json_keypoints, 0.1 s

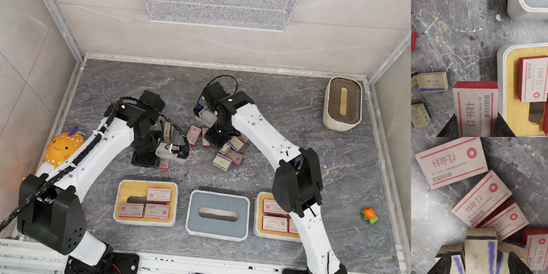R 404 4 60, 8 11 -99, 80 -60 0, 60. L 282 184 132, 0 -15 -99, -100 2 -1, 38. Camera -25 29 917, 45 2 -89, 9 -100 2
{"right": {"points": [394.6, -9.1, 178.7, 372.2, 27.9, 59.8, 436.3, -20.5, 59.8]}, "left": {"points": [281.7, 201.8, 250.4, 253.4, 184.9, 131.5, 310.9, 183.8, 131.8]}}

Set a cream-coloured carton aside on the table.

{"right": {"points": [393.8, -9.3, 160.8, 371.7, 27.7, 41.8, 435.7, -20.8, 41.9]}, "left": {"points": [281.7, 201.8, 250.4, 261.3, 184.7, 131.5, 302.9, 183.9, 131.8]}}
